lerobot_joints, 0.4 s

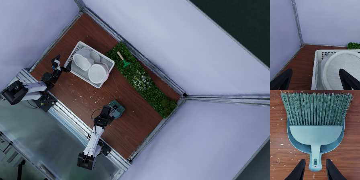R joints 25 85 57 -57 3 25, 239 -204 76, 10 -2 -100, -1 -100 2, 43. L joints -6 84 10 72 -19 3, 350 328 152, 97 24 -4, 24 -97 -6, 93. Camera 482 -261 1391, 3 3 -100, 66 -75 0
{"right_j1.pos": 24.6, "right_j2.pos": 85.1, "right_j3.pos": 56.8, "right_j4.pos": -56.7, "right_j5.pos": 2.6, "right_j6.pos": 24.9, "right_grip.pos": 46, "left_j1.pos": -5.6, "left_j2.pos": 84.0, "left_j3.pos": 9.6, "left_j4.pos": 71.6, "left_j5.pos": -18.9, "left_j6.pos": 3.2, "left_grip.pos": 100}

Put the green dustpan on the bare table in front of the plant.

{"right_j1.pos": 24.4, "right_j2.pos": 86.3, "right_j3.pos": 57.8, "right_j4.pos": -57.4, "right_j5.pos": 1.2, "right_j6.pos": 23.7, "right_grip.pos": 46, "left_j1.pos": -5.6, "left_j2.pos": 84.0, "left_j3.pos": 9.6, "left_j4.pos": 71.6, "left_j5.pos": -18.9, "left_j6.pos": 3.2, "left_grip.pos": 100}
